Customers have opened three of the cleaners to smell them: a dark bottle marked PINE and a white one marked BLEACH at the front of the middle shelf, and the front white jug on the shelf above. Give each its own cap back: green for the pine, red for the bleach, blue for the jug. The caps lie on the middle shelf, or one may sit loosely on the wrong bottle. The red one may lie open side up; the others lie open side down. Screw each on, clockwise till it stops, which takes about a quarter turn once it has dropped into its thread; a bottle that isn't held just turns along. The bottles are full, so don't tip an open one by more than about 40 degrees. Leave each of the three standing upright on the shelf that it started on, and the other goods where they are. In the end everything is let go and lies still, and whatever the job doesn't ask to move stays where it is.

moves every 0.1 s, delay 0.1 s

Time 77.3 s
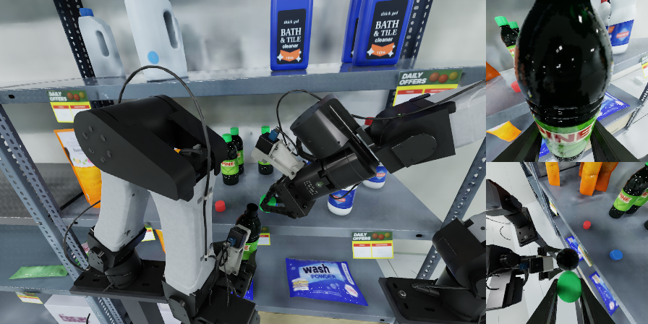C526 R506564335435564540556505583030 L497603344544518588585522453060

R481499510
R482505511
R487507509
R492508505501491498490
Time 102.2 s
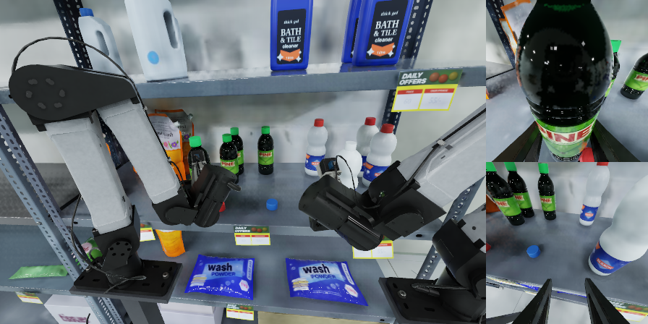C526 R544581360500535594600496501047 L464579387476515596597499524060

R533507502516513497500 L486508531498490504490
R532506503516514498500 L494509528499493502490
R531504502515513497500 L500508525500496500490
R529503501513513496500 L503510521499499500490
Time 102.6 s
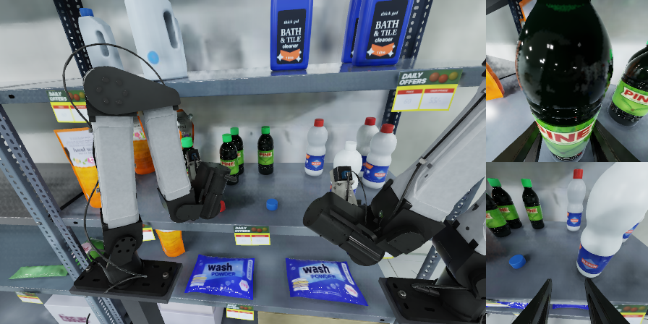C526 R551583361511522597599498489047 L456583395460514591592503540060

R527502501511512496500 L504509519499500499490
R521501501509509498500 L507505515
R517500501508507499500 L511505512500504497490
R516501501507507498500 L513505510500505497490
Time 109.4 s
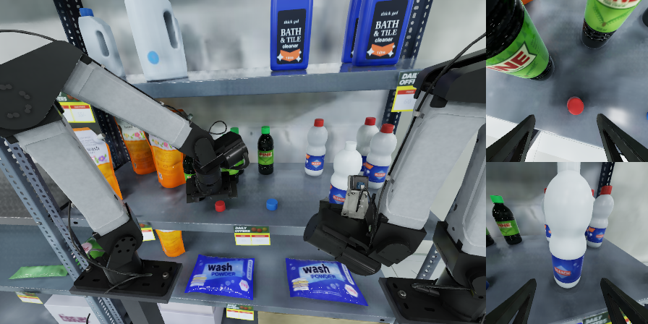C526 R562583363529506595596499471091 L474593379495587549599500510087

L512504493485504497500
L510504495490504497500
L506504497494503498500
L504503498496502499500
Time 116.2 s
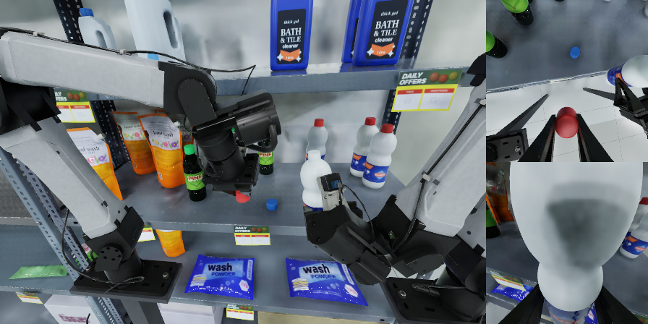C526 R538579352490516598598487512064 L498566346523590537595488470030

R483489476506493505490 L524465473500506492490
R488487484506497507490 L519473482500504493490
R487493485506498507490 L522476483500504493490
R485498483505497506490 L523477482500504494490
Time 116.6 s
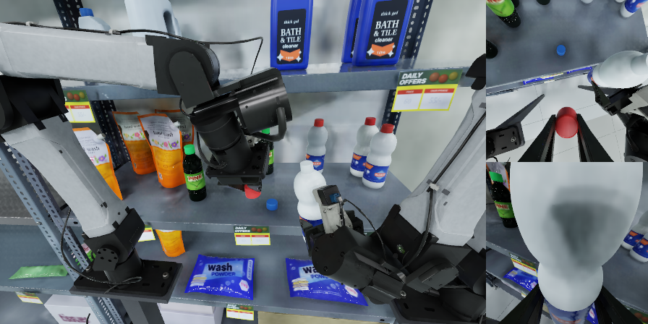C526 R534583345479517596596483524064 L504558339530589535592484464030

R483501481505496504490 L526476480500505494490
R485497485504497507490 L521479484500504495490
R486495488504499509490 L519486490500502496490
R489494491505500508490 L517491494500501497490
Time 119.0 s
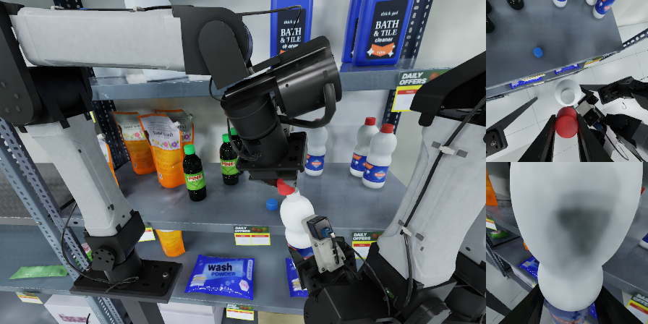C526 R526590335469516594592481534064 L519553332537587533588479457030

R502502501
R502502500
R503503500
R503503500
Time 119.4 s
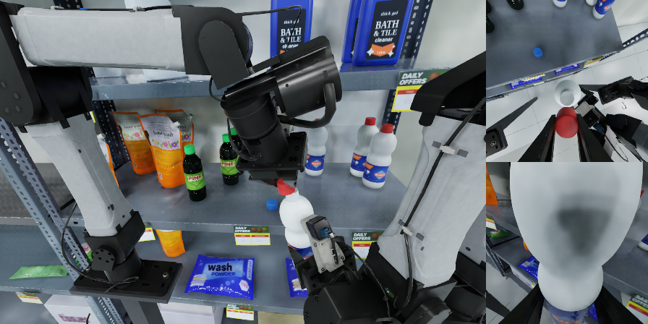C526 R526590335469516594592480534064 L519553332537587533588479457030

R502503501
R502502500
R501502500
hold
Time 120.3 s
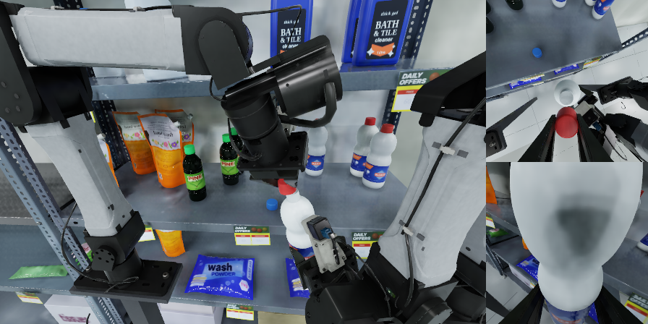C526 R527591335469516594592479534064 L520553332538587532587478456030

L504504513
L503504512
L503503510
L502505508
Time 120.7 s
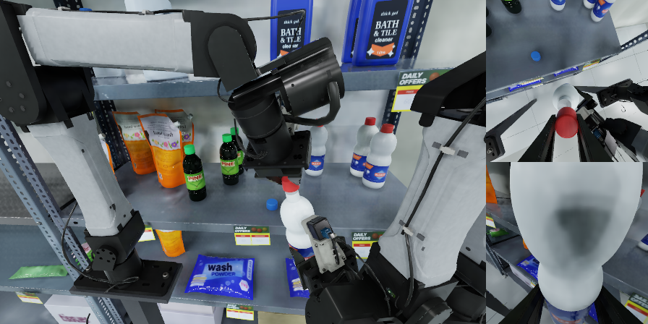C526 R527591335469516594592479534064 L521553335538586533587478456030

L502507505
L500508504
L498509504
L496509504
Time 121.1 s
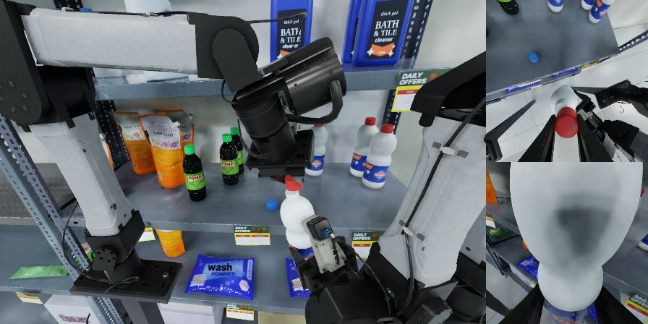C526 R527591335469516594592479534064 L523553336540586532586477455030

L495510504499499503490
L495510504499499503490
L495510504499499503490
L495510504499499503490
L495509503500499503490
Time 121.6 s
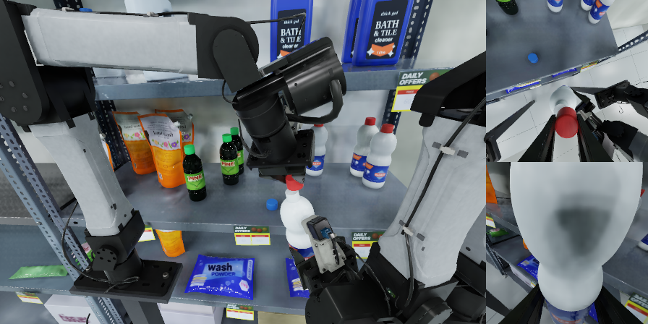C526 R527591335469516594592479534063 L523554336539586532587477456030

L496507502
L498504501
L499502501
hold
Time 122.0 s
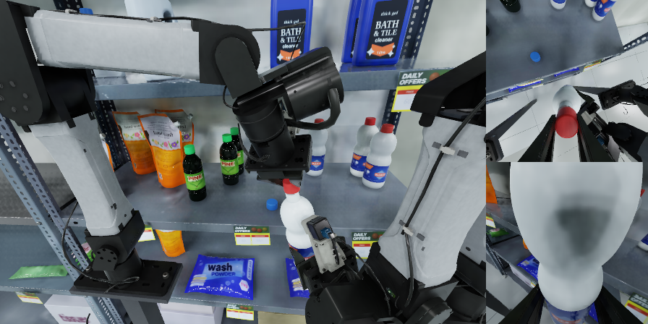C526 R527591335469516594592479534063 L522555337538587532587479456030

hold
L500501501
L499503503
L500503502
L500503501
L501502500
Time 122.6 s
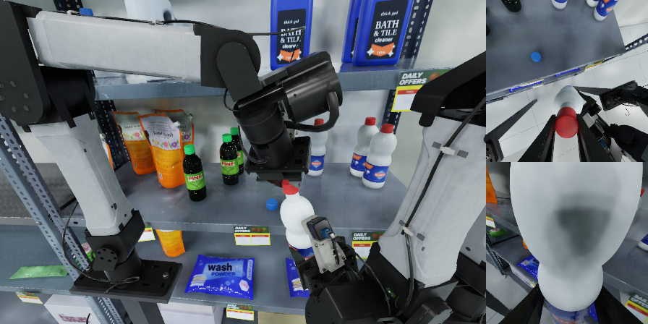C526 R527591335469517594592479534063 L522557337537587533587479456030

L500503500
L501504500
L501505499
L501506499
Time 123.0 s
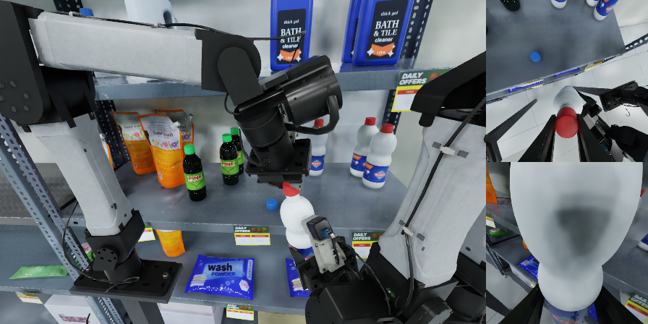C526 R527591335469517594592479534063 L522558337538587533587479456030

L501507499
L501505499
L500503499
hold
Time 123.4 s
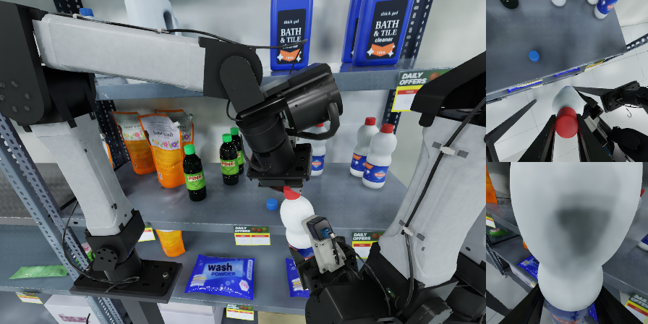C526 R527591335469517594592479534063 L523560337537587533587479456030

hold
hold
L500500499499500500519
L500500499499500501519
L500500499495501502516
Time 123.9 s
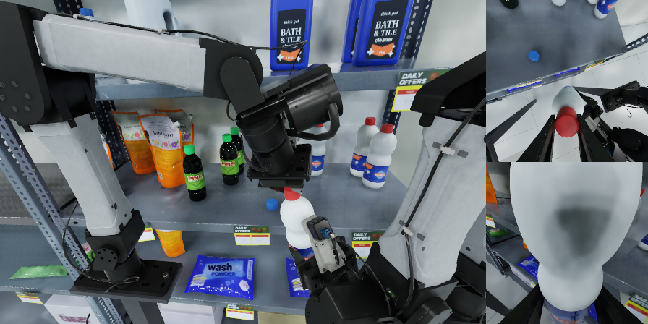C526 R527591335469517594592479534063 L523560337537587532587479456047

L500500499491502504500
L501498499485504506500
L505493496481505506500
L505492495478506506500
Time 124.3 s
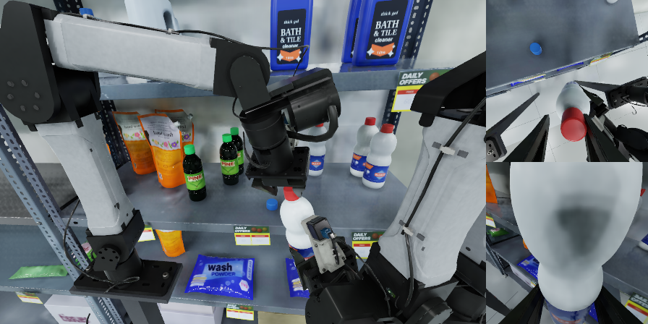C526 R527591335469517593592479534063 L521562338529593521589482458047

L505493494477507506500
L505493493479507505500
L506493493482507503500
L506492493484487500500
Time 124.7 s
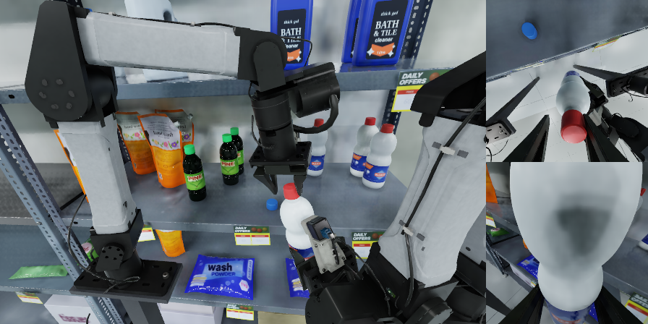C526 R527591335469517593592479534063 L521562338521598501589481459047

L506492494485467498500
L506491495485450498500
L505491498485441498500
L505491499485436499500
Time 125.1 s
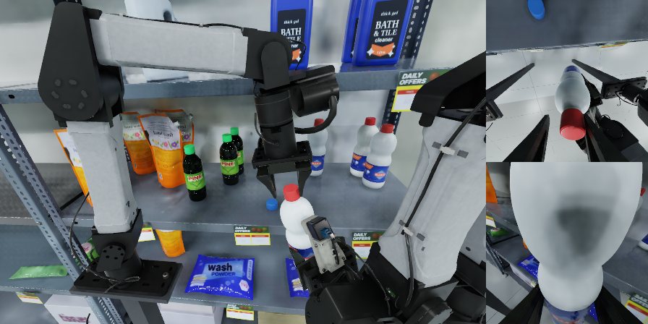C526 R527591335469517593592479534063 L521563336521598494598479495047

L505491499486434499500
L505491500489451499500
L505491500493469498500
L505491500496484498500
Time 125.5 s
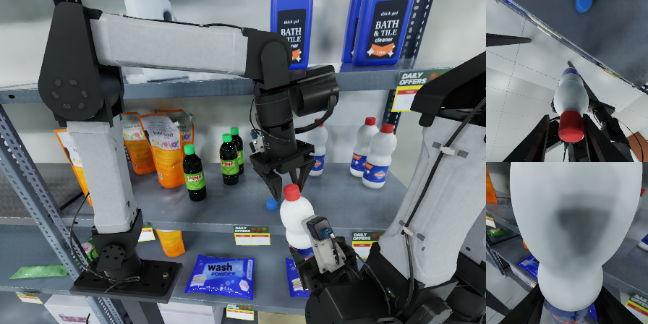C526 R527591335469517594592479534063 L521563336522597496589482542047

L505491500498491498500
L505491500498495497500
L505491500499497497500
L503493499
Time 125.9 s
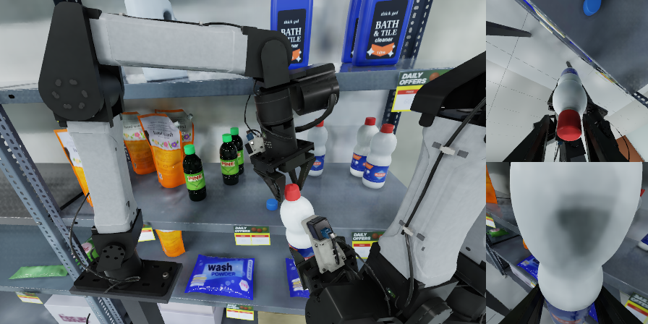C526 R527591335469516594592479534063 L521562336523597496584482550047

L502495499
L501497499
L500498499
hold
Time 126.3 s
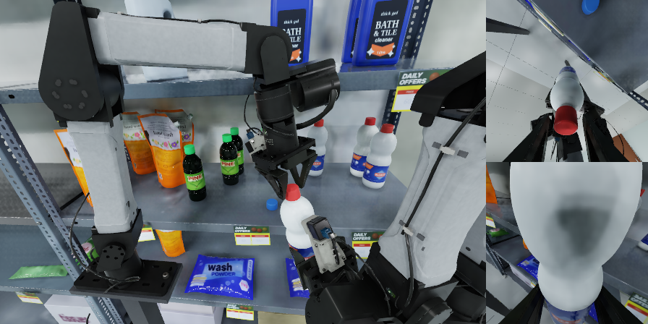C526 R527591335469516594592479534063 L522561336525597496583481552047

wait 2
L499500499500500500495
L498500499500500500495
L498501499500500500494
L498501499500500500494
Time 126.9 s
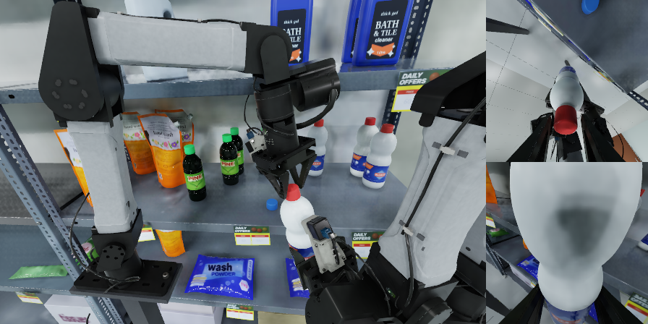C526 R527591335469516594592479534063 L522561336525597496583481552042

L497501499500500501494
L497501499500500500494
L498501499500500500494
L497501499500500501494
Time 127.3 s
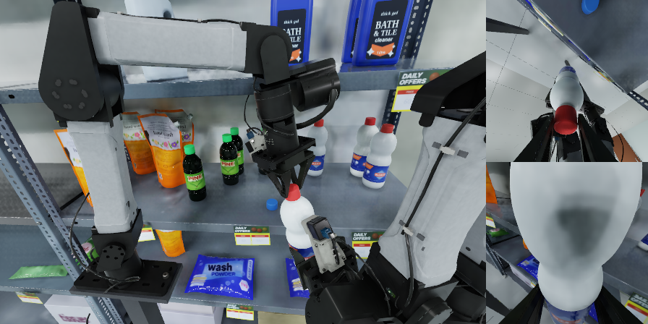C526 R527591335469516594592479534063 L522561336525597496583481552034

L497501499500500501494
L498501499500500500494
L500511499500500500495
L502519499500500500495
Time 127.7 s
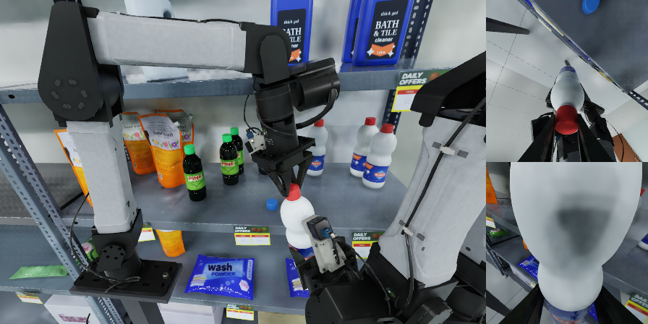C526 R527591335469517594592480534063 L522561336525597496583480552030

L503522499500500502507
R499498500 L502520499505523502500
R498495500 L502517499510546502500
R498494500502501502490 L502516499514565501500
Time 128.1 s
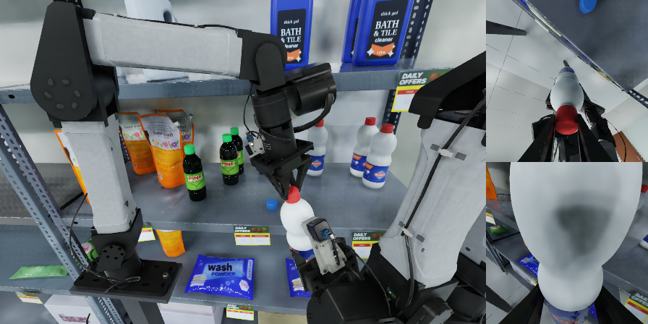C526 R527593335468519593591479535063 L522562336527596497589476539030

R498494501502501502490 L502515498516575501500
R498494501502501502490 L502515498517580501500
R498495500 L501514499518582501500
R498496500 L501514499519583501500
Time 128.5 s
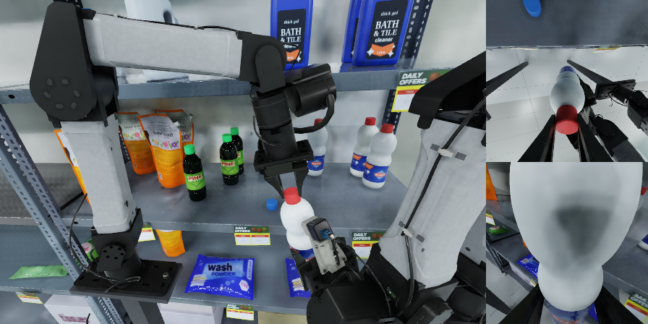C526 R527592335469517593591478535063 L523563336526596494593473477030

R498498499 L500514500520583502500
R498498499 L499514500520583502500
R498498499 L499514500520584502500
R498498500 L499514500520584502500
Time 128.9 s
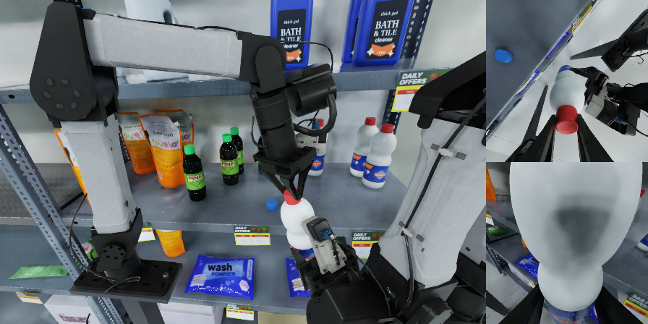C526 R527592335469517593591478535063 L523563337523597493539484409030

R498498500 L499514500520585502500
R499498500 L499514500509539503500
R499498500 L499514501499495505500
R499498500 L499514501502506505500
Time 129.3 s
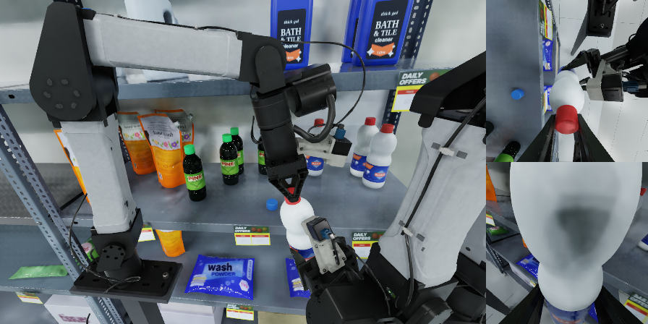C526 R527592335469518593591478535063 L524563337521598494493495400031

R499498500 L499514502508531504500
L498505502510541503500
L496496502511542503500
L498497502514554502500
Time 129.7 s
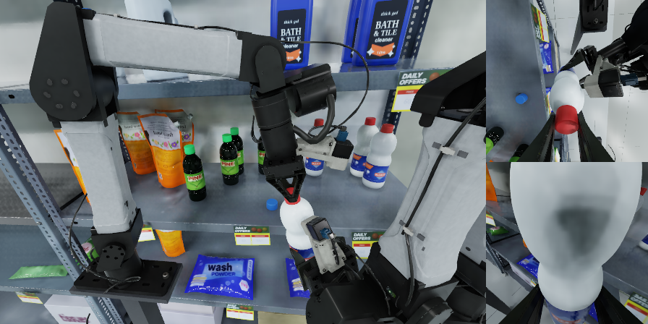C526 R526591335468517593592479535063 L523562336520598494471500404031

R501502500 L500500502516566501500
R503505500 L501504503519576500500
R503506500 L501505502520583500500
R502507500 L501506501520586500500
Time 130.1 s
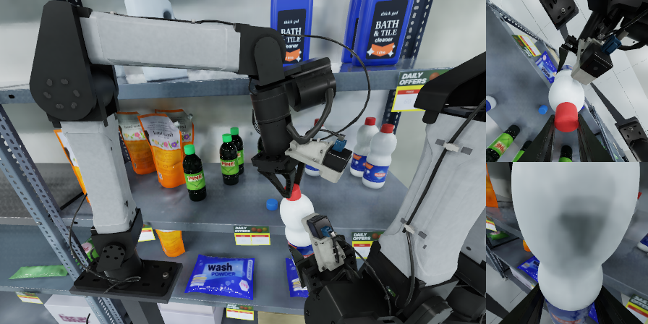C526 R526589335469514594592480533063 L523560337518598498422514439031

R502507500 L502505500520587500500
R502507499 L502505499517575500500
R502507500 L502506498513562501500
R502507500 L501506497508542502500
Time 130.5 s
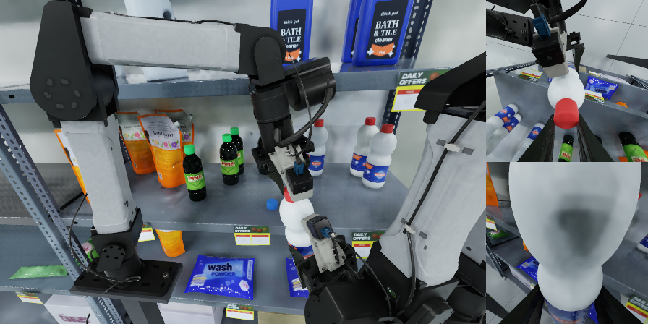C526 R526589335469515594592479534063 L524560337520598503402520505030

R502506500 L501506497504527502500
R501506500 L499500496501518503500
R501505501 L497494496500512503500
R501504501 L498494495499509502500
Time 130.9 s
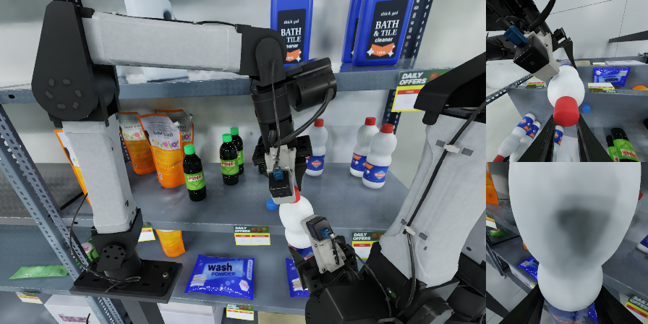C526 R526590335468515594591479534063 L524560338520598504404519522030

R502504501 L498494495499507501500
R503505501 L498495495498506501500
R503505501 L498495495498505501500
R503505501 L498495495498505501500
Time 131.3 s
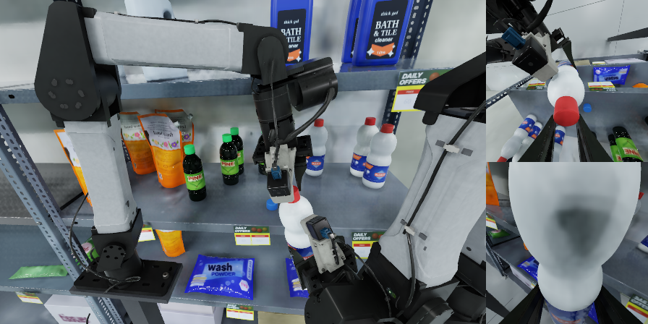C526 R526590335468515594592479534063 L524560338520598504405518525030

R503505501 L498495495498505501500
R503505501 L498495495498505501500
R503505501 L498495495498505501500
R503505501 L498495495498504501500
R503505501 L498496495498504501500
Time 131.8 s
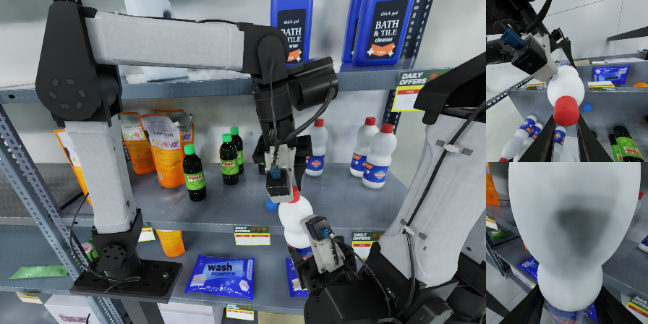C526 R526590335468515594592480534063 L524560338519598504405518526030

R504505501 L498496495498503501500
R504505501 L499496496498503500500
R504505501 L499496496498503500500
R504505501 L498494495498503500518
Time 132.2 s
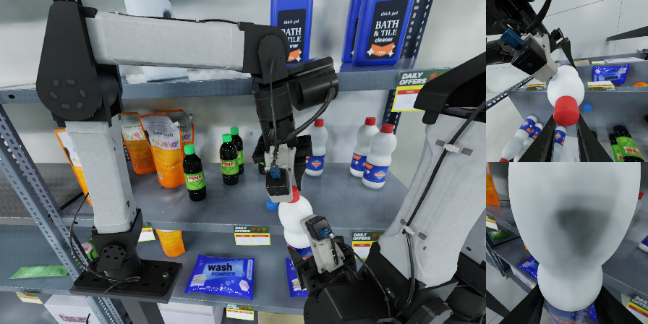C526 R526589335468515594592480534063 L524560338519598504405517526030

R504505501 L498493495498503500518
R504504502 L497480496498503499510
R503500502502500497490 L498468498498501497500
R502498502503501497490 L496464501497498492500
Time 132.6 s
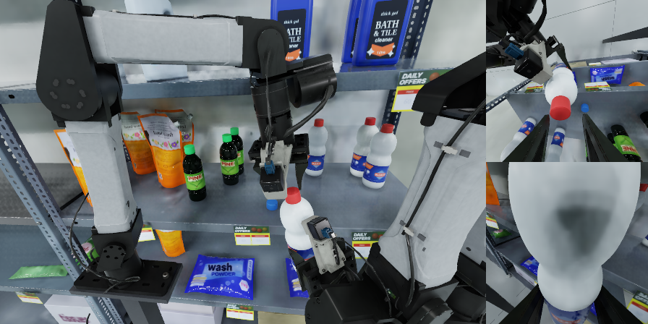C526 R527591335468518593592483535063 L520557336515599502405514528047

R499497500503500497490 L499466503495494486500
R497496499503500498490 L494468506492490482500
R496495499 L491470506490488481500
R496495499 L488476504488487481500
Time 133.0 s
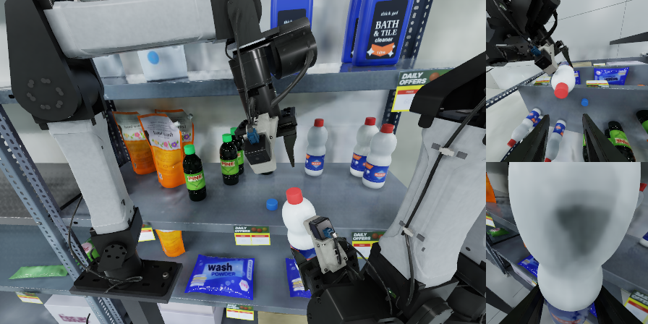C526 R528592336469518593592481534063 L517546338528596499407528522047

R496496499 L489481502487487482500
R496497499 L489482502486487482500
R497498499 L488482502486487482500
R498499499 L488481502485487482500
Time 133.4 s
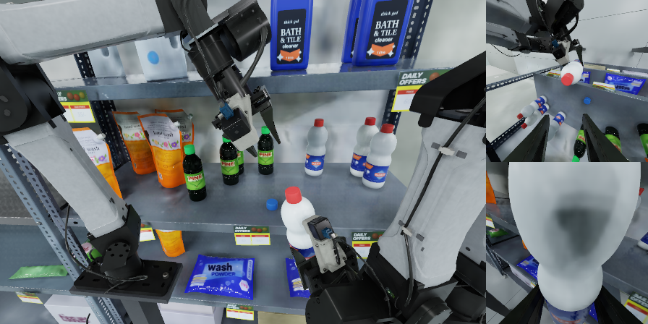C526 R527591336469516594592479534063 L511536340551586496414552504047

L488481502485487482500
L489482502485488481500
L489482502485488481500
R501496502500501501490 L489482502485488482500
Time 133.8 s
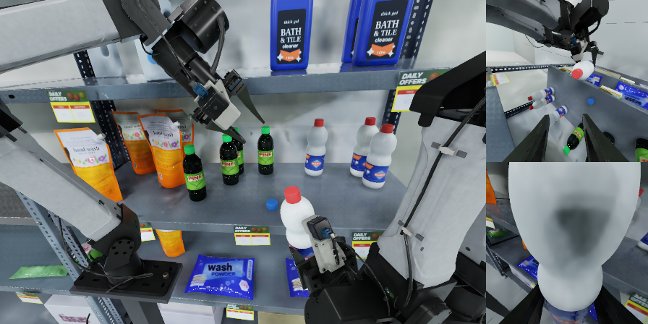C526 R527591336469516594592480534063 L505528343570572497429569487047

R503492504500501502490 L489482503485489482500
R505483508501503505490 L489483504484489481500
R509475513502505507490 L489483504484489481500
R518471519503508506490 L488483503484489481500
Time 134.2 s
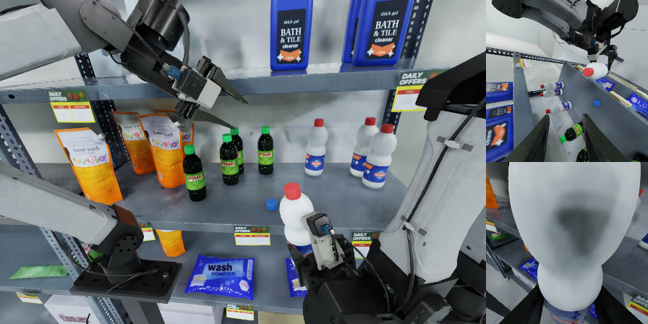C526 R526586337470514594594487532063 L499521345584554503449581472047

R523471522504510504490 L487482503484490481500
R525475524503511503490 L487484505483490482500
R526479525502511503490 L488485506483490482500
R527486525501512501490 L487484507483490481500
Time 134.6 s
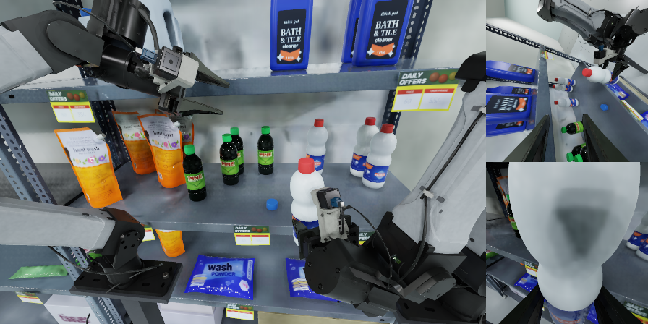C526 R532576345481509598598495519063 L493513347593534512473587460047

R527492525500512498490 L486485508482490481500
R526498524499512498490 L484486509481491482500
R526501524498511499490 L484487510480491482500
R525503523497511500490 L483487511480491482500
